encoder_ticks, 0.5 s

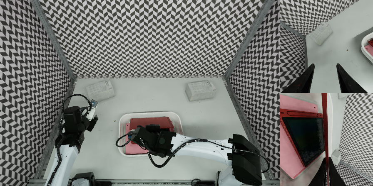R joints 69 96 69 -34 45 -36, 252 9 147, 78 4 -63, 63 2 78, 5. L joints 6 53 38 -20 4 34, 311 318 186, 81 -1 -58, -30 -86 -40, 53. Camera -111 49 882, 63 2 -78, 1 -100 -2
2828,3142,2830,1656,2559,1640,5,2116,2649,2486,1819,2099,2434,53

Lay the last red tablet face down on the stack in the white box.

2807,3166,2790,1725,2522,1603,0,2116,2650,2486,1819,2099,2434,54
